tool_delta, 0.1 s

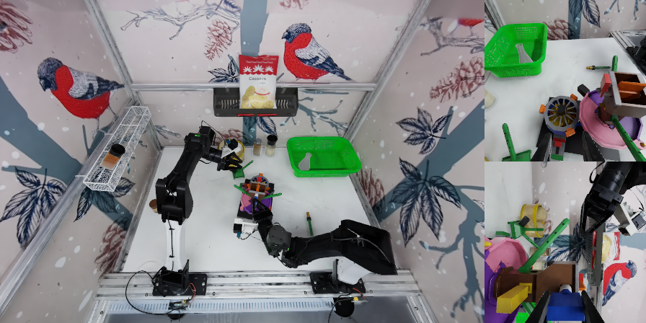R 56 704 376, -33 0 94, -1 -100 0, 29. L -9 661 544, 90 44 -5, -6 0 -100, 28. Camera 901, 0 76 65, 100 -1 0

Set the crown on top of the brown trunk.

R505500493502500498471 L448477490508487491501
